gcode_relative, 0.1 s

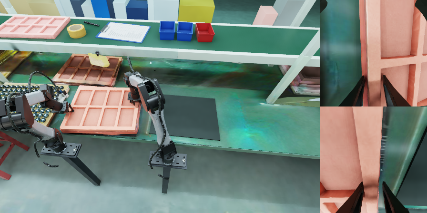R 344 -79 63, 6 0 -100, 8 -100 1, 39. L 241 352 57, 35 -21 -91, 7 -96 25, 41. Camera -357 -301 928, 62 6 -78, 10 -99 0

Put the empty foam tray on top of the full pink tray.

T1 G91 G1 X-0.1 Y-0.3 Z0.9 A-0.3 B0.2 C-0.1 S39.8
T2 G91 G1 X-1.2 Y0.1 Z0.8 A-0.2 B0.3 C0.1 S42.6
